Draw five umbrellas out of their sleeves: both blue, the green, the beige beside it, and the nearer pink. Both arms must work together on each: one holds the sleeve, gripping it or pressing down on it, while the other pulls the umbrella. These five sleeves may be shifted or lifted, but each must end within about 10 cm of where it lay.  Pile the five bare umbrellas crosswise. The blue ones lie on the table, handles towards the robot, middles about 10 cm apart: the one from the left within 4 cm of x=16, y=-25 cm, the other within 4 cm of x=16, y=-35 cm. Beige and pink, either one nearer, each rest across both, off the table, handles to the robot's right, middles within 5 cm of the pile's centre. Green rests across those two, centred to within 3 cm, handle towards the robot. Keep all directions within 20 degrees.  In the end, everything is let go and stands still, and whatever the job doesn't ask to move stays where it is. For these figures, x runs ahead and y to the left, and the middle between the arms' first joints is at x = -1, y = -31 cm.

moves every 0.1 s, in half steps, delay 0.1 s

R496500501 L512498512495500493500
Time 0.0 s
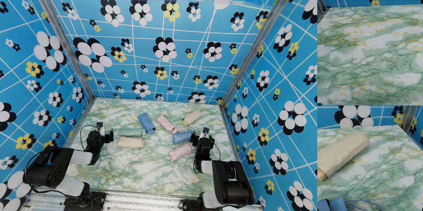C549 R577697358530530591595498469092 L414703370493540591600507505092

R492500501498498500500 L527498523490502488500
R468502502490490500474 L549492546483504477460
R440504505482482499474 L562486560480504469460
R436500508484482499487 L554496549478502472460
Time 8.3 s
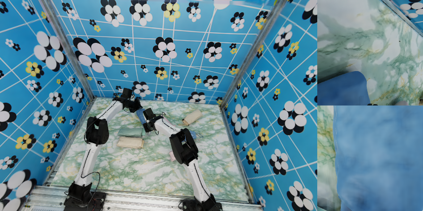C549 R487719384478588542591502542045 L474706423557571541570432522000

R503484538504518499490 L514560499493498503500
R516486517504514497490 L497574484483496509500
R515484515506510499490 L483582477480494514500
R514484518506510499490 L477582474479494516500
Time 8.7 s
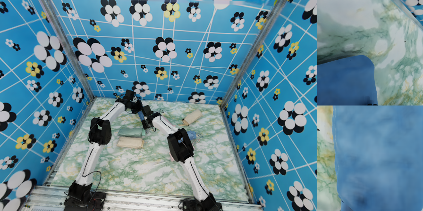C549 R485718389480589542593503537045 L477712424557572540570432523000

R514484518508508499490 L471596467473492519500
R514484518508508499490 L466610460468492522500
R521482502508508499490 L462608460470492522500
R526478485508508499490 L460602461470492522500
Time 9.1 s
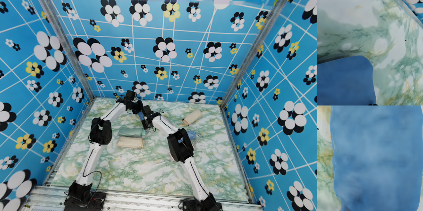C549 R485719388481589542593503537045 L478713423558572539570432522000

R537478456508508499490 L460600461470490522500
R547472434506510499490 L458598461470490522500
R542472443506510497490 L458598461470492522500
R539474446506510499490 L458598461472492522500
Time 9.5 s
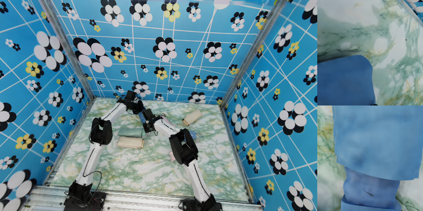C549 R489719380481589542593503537045 L479713423558572539570432522000

R538476444508508500490 L458598461472492522500
R537474448508508500490 L458598461472492522500
R538472442506508499490 L458598461472492522500
R535474438508508500490 L458598461472492522500
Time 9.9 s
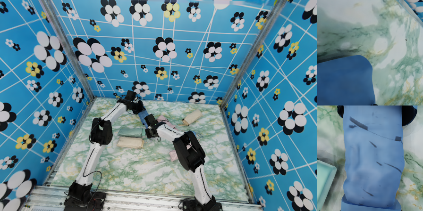C549 R493718370481589542593502537045 L479713423558572539570432522000

R533476447508508500490 L458598461472492522500
R534474441508506500490 L458598461472492522500
R533476439509506502490 L458598461472492522500
R529476450509506502490 L458598461472492522500
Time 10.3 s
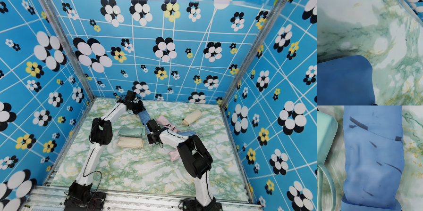C549 R497718359482589542593502536045 L479713423558572539570432522000

R528464452509506502490 L458598461472492522500
R525452459509506502490 L458598461472492522500
R522422463511508504490 L458598461472492522500
R515398473513510504490 L458598461472492522500
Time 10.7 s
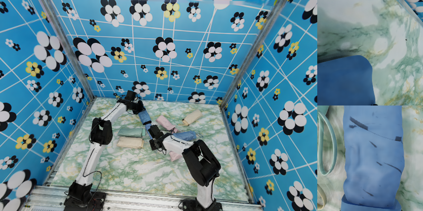C549 R501717349483590540593501536045 L479713423558572539570432522000

R511384482515512505490 L458598461472492522500
R500394469515516503490 L460590463473492519500
R488404459515520503490 L461584467475492519500
R479414453515522503490 L464578470477492517500
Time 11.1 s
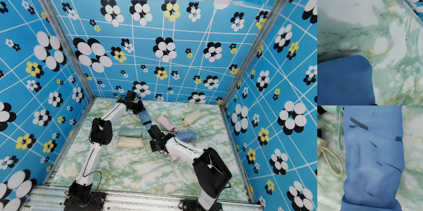C549 R501706342484590541594501534045 L479714423557572539570432523000

R474430446515526503490 L472550479484494513500
R475442446515530503490 L478528490492496510500
R475452446517532505490 L484504499499498504500
R488456468517528505490 L484502501
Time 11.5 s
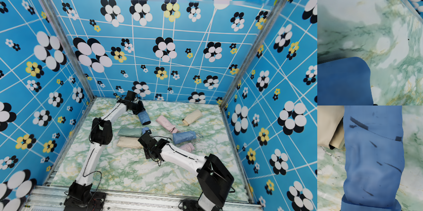C549 R494701329488590541596500529045 L479714423557572538570432523000

R487454472518530507490 L482480499501498504500
R482452469520530506490 L477458498503498504500
R474452458520532506490 L476438501506498501500
R478460468520526506490 L476434501506498501500
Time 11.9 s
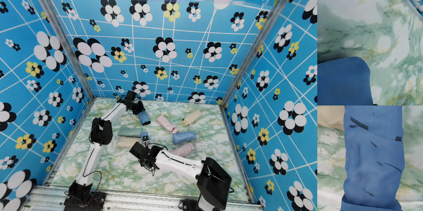C549 R490700319491590543598499522045 L478714422557573538570433524000

R484470468517528505490 L476426502508498500500
R485482466516530501490 L480422502510500500500
R482484459516532499490 L484420501510500500500
R484482468516526501490 L486424503512500500500
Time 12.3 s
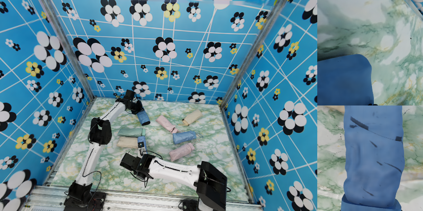C549 R483698309493589545599501515045 L476712422556574537570434526000

R489490472516526501490 L487430505512500500500
R491498471518530501490 L487436505512500500500
R485506464520530498490 L487444505510500500500
R489502474518524499490 L487450505510500500500
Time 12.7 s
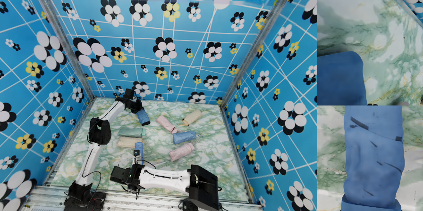C549 R478700299496589545600501507045 L476709422556573538570433525000

R495506485518522501490 L487450505510500500500
R502506500518522501490 L487450505510500500500
R503510504520520498490 L489450504510500500500
R500510502520516498490 L489450504510500500500
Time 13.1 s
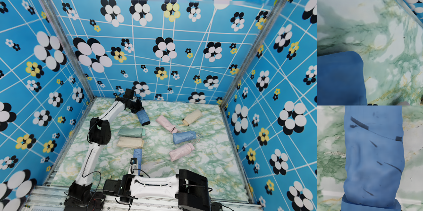C549 R474706292499589545600501499045 L476709422556574538570433525000

R500504502518512499490 L487450505510500500500
R504496509518510501490 L487450505510500500500
R503490516518510501490 L489450504510500500500
R503492518518508501490 L489450504510500500500
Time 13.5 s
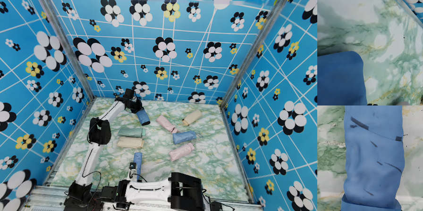C549 R473710289502589546600500495045 L476709422556574538570433525000

R503494518518506499490 L489450504510500500500
R505496517518504499490 L489450504510500500500
R504498520518504499490 L489450504510500500500
R504492522518504499490 L489456504508500500500
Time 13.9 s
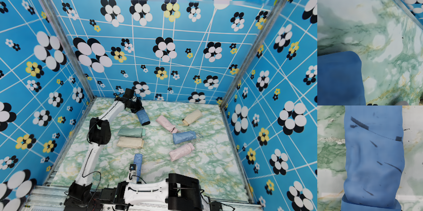C549 R472712288503589546600501493045 L476707422557573539570433525000

R506490523518504499490 L490474502
R508484523518502499490 L494498499
R508482523518502499490 L498514498
R508482523518502499490 L498514498
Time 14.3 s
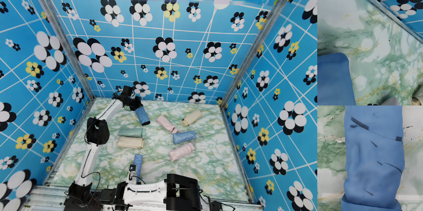C549 R472713287503589546600501492045 L475701423557571542569431522000

R509480525518502499490 L498514498
R511480524518502499490 L500514498
R511482524518502499490 L500514498
R511482524518502499490 L500514498
R511482524518502499490 L500514498
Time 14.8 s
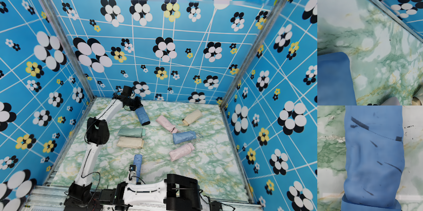C549 R472713287502589546600501492045 L475701423557571541570432522000

R513480524520502496490 L500514498
R513482524520502496490 L500514498
R513482524520502496490 L500512500
R513482524518502497490 L500510500
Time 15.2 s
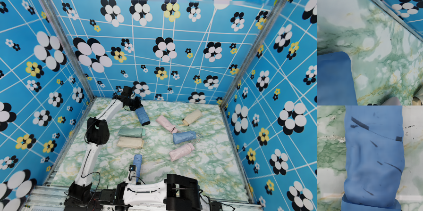C549 R472713287502589546600502492045 L475702422557571541570432522000

R513482526518502497490 L500508500
R513482526518502497490 L500508500
R513482524518502497490 L500508500
R513482524518502497490 L500508500
R513482524518502497490 L500508500
R513482524518502497490 L500508500
R513482526518502497490 L500508500
R513482524518502497490 L500508500
R512484520514500497490 L500508500
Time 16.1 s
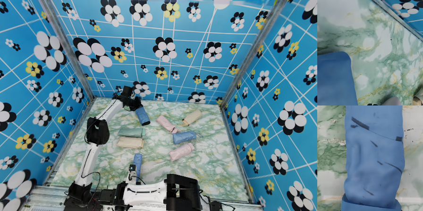C549 R472713288502588548600502492045 L475702422557571541570432522000

R513486516511500496490 L500508500
R513488514511500496490 L500508500
R513488514509500496490 L500508500
R513494514509502496490 L500508500
R515502513509504496490 L500508500
R517514515507504497490 L500508500
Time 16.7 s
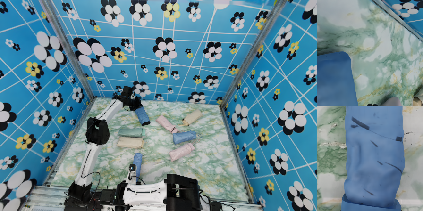C549 R472712289502587549600502492045 L475702422557571541570432522000

R521528514507506497490 L500508500
R521532514507504495490 L500508500
R517530515507504497490 L500508500
R513518516508502499490 L500508500
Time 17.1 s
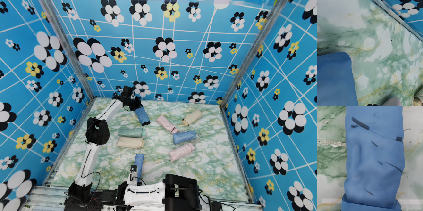C549 R473716289504587549600501490045 L475702422556572541570432522000

R511508516508502499490 L500508500
R511502516507502497519 L500506500
R511500516507502497519 L500506500
R511500514507502497517 L500506500
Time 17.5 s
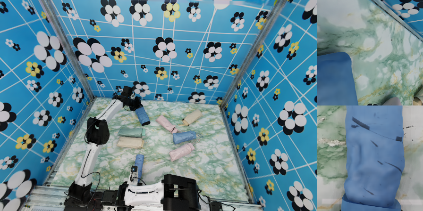C549 R473717289503587549600502490054 L475702422556572541570432522000

R510502512506502497500 L500506500
R512504510 L500506500
R512504508 L500506500
R511498506 L500506500
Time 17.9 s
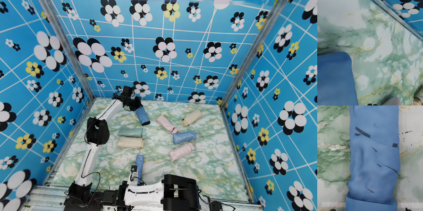C549 R473717290503586551600502490062 L475702422556572541570432522000

R511494504 L500506500
R513468495 L500506500
R516444489501498496500 L500506500
R534430506499484494510 L500506500
R553424525497474494510 L500506500
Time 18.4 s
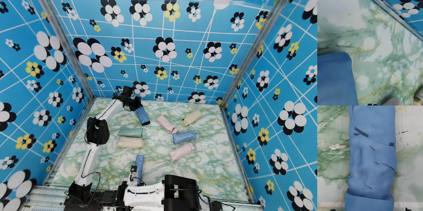C549 R473714289504586551600501491064 L475702422556572541570432522000

R557440530497474493506 L500506500
R567460540496468489500 L500506500
R567476542493462485500 L500506500
R564484537493462485500 L500506500
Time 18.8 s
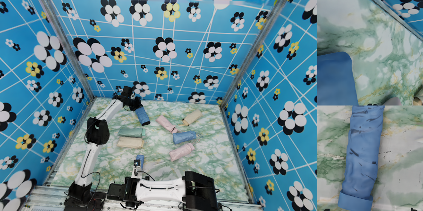C549 R481703293498586551600501503072 L475702422556572541570432522000

R557482542492458489500 L500506500
R555486543490454492500 L500506500
R554494539490456492500 L500506500
R554498539491454494500 L500506500
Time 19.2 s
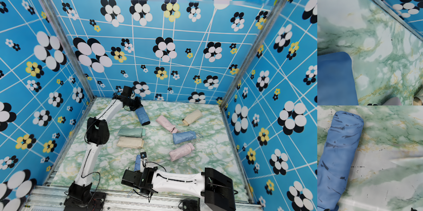C549 R492700301495587549598495518072 L475702422556572541570432522000

R550502539489450494500 L500506500
R545506534489452496500 L500506500
R546504538489450496500 L500506500
R546504538491446498500 L500506500
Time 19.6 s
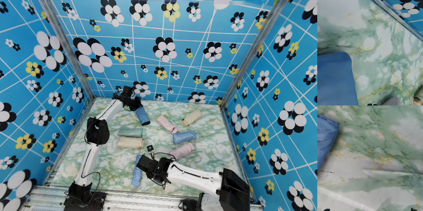C549 R502700309492589544593492535072 L475702422556572541570432522000

R541504533491450498500 L500506500
R543504535492448500500 L500504500
R541504535492444500500
R538504531492448501500
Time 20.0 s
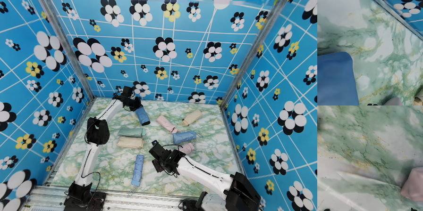C549 R512700317488592538586490551072 L475702422556572541570432523000

R541502533492446501500 L517500484
R541502533492442501500 L533500467
R535500532494448501500 L534492463
R530498531494448501500 L555452457509500496500
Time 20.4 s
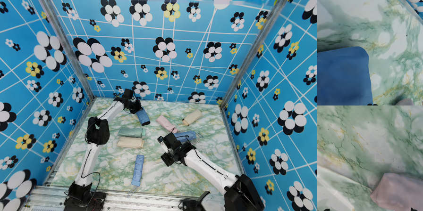C549 R523700324485594532575490565072 L475710419555575537572435526000

R526496532493448503500 L567424455515500493500
R531496533493448503500 L572428448513498493500
R523496524495460505500 L557430469515496491500
R520498521495458505500 L554434472515494491500
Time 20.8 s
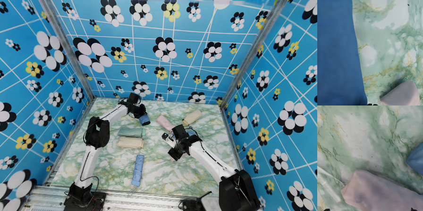C549 R531701331483595526562490578072 L485710408555576535573436524000

R524498522493456505500 L553438468513492492500
R532498531491456506500 L557440455511492492500
R525498524493464505500 L549436466513494492500
R522498518493462505500 L556432465513494492500
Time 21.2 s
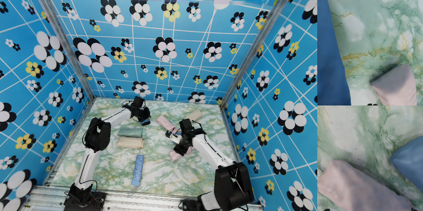C549 R538701337482596521550491586072 L492709400554576535573436524000

R526498520493460505500 L555434465513494492500
R535498526491456506500 L559440454511492492500
R528498519493466507500 L548442462511494492500
R525500516491464508500 L552442462510494490500
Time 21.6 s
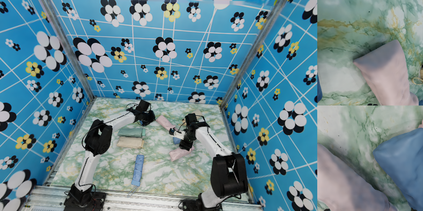C549 R545700343482597516536491593072 L501708392554576536574436523000

R527500515491462508500 L552440462510492490500
R535500526489458508500 L558442452510492490500
R527500515491466508500 L548440462510492490500
R527500511491466508500 L553440459510494490500
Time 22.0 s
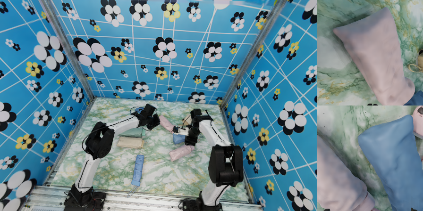C549 R552700349482598511522493597072 L509708384554576536574436522000

R526500509489464506500 L551442460508492490500
R537500522489462506500 L556444453508492490500
R531504512489470508500 L546446463508492490500
R532504508487468507500 L549444458508492490500
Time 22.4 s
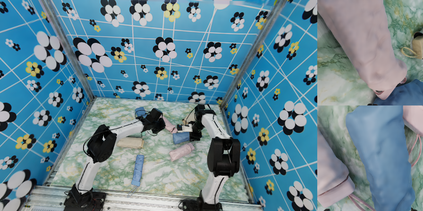C549 R559700355483598507507494600072 L518707376554576536574436521000

R532504506487468507500 L549444458508490490500
R540502517487466505500 L554444453506490491500
R534506506487472505500 L547442461506492491500
R528512499487480507500 L545448469506492489500
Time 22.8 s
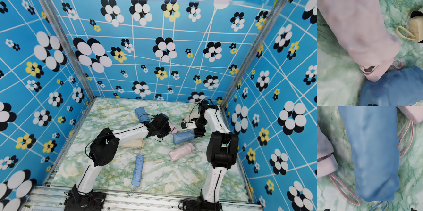C549 R566700362484599503494496600072 L526707367554576537574437521000

R521518492487486507500 L539452480508492490500
R520520496487490508500 L538456485508492490500
R518518499489492508500 L537460489506492491500
R513516495491494508500 L537466489504494491500
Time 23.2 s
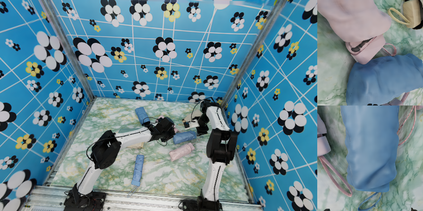C549 R571702365485599499487499599072 L532705361554575538574436521000

R509512492491494508500 L531474492504494491500
R506510489491496508500 L521486494503492493500
R504514491492496510500 L518492497501494496500
R502518487492498510500 L520494500503494495500
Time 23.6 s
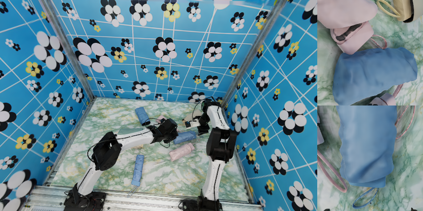C549 R572703366485599499485499599072 L535704359555574539573435520000

R500520488492498510500 L521496502503494493500
R498520488492498510500 L522492500503494493500
R498516488494498509500 L519486503503496493500
R498514490494500509500 L517478505505496493500
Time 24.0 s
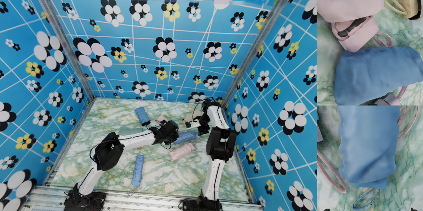C549 R573704366485599498485500599072 L536707358554575539574436521000

R498510490494500509500 L516476507504496491500
R498510490496500509500 L513476506504496491500
R498508490496500509500 L513476506502496491500
R496508489496500509500 L511478506503496493500
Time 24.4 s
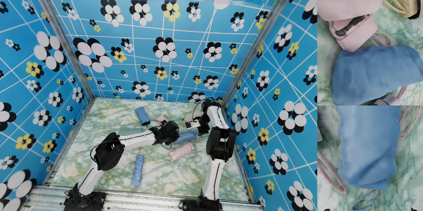C549 R573705366485599497485500599072 L537707358554574539573435521000

R496508489496500509500 L511478504503496493500
R496508489496500509500 L511478504503496493500
R496508489496500509500 L511478504503496493500
R498508488496500509500 L511478504503496493500
R496508491496500509500 L511478504503496493500
R494508491495500507500 L511480504503496493500
R490508490495500507500 L509482502503498495500
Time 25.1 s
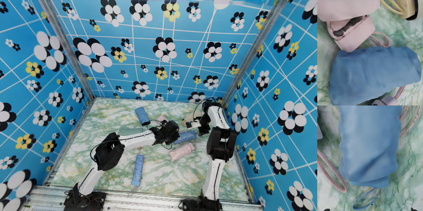C549 R574705366484599498485500599072 L537706358555573540572434522000

R490508490495500507500 L505488503
R490508490495500507500 L502492502
R490508492495500507500 L502492502
R490508492495500507500 L500492502
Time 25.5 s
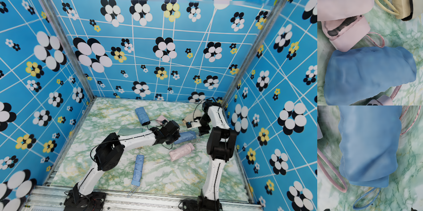C549 R574705366484599498485500599072 L538705359555573541572433521000

R492506491495500507500 L502492502
R492506491495498505500 L502492502
R494506491495498505500 L500492502
R494508491495500505500 L500494502
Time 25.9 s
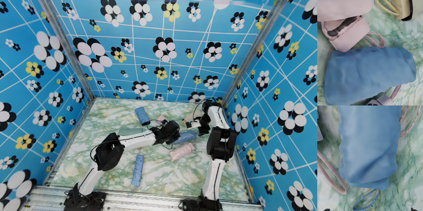C549 R573705366483599498485500599072 L538705359555573541571433521000

R494506491495500505500 L500494502
R494506491495500505500 L500494502
R494506491495500505500 L500494502
R494506491495500505500 L500494502
R490516490495500505500 L500494502
R488524488494500503500 L500494502
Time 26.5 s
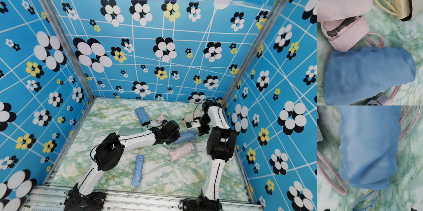C549 R573705366483598497485500599072 L538705359555572541571433521000

R482538489 L500494502
R477546496 L500494500
R474552503 L500494500
R469552508506500501500 L500494502
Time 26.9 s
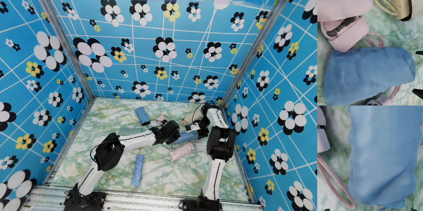C549 R572712362481598492485505599072 L538705359555572541571433521000

R470538514508500500500 L500496502
R475530509 L500496502
R484514511506502499500 L507504507
R486512511506502499500 L512512512
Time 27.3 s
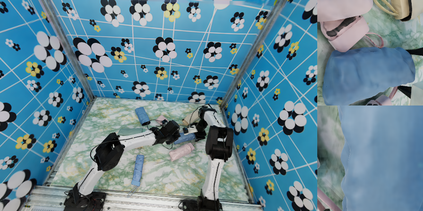C549 R569717362481598493484504599072 L538705359556572541571433521000

R486512511506502499460 L515528515
R486512511506502499460 L513550514496500503500
R486510513506500499460 L494572501490500512500
R486508513506500499460 L478584490487500519500
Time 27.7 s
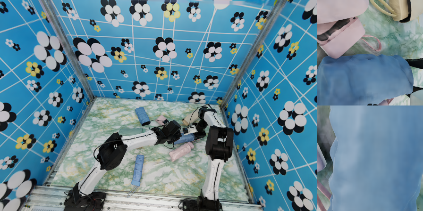C549 R569717362481598493485504599044 L541708360556572541571433521000

R486508513506500499460 L475564486487500517500
R486510513506500499460 L464570480484500521500
R486508513 L452594470479500528500
R493500516 L452596470479500528500
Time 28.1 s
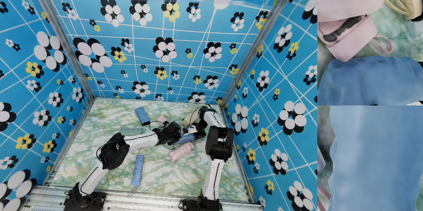C549 R569717362481598493485504599044 L541711360555573540572434522000

R499492518 L452596470479500528500
R517484523 L450596471479500528500
R536476530506502499490 L450596471479500528500
R561476533506506499490 L452596470479500528500
